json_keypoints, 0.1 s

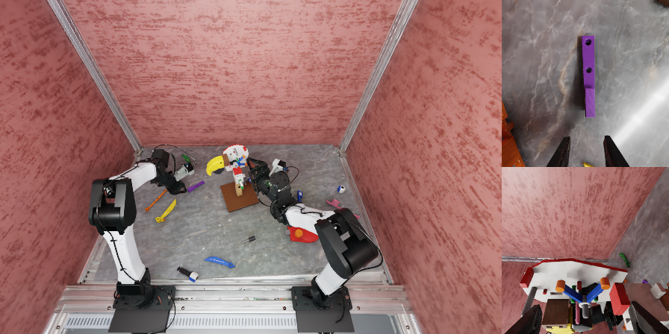R 413 -57 238, 82 57 -5, 2 -11 -99, 74. L 436 260 48, 23 -29 -93, -75 -67 2, 29. Camera -124 -60 889, 64 0 -77, 0 -100 0
{"right": {"points": [315.0, -126.0, 243.3, 412.5, -52.2, 284.3, 414.3, -62.8, 190.7]}, "left": {"points": [407.9, 294.9, 159.9, 417.5, 244.2, 48.9, 453.9, 276.7, 47.9]}}

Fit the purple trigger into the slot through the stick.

{"right": {"points": [315.1, -126.1, 243.3, 412.4, -52.2, 284.5, 414.4, -62.8, 190.7]}, "left": {"points": [405.9, 282.9, 169.0, 420.0, 232.5, 58.3, 455.7, 265.0, 58.6]}}
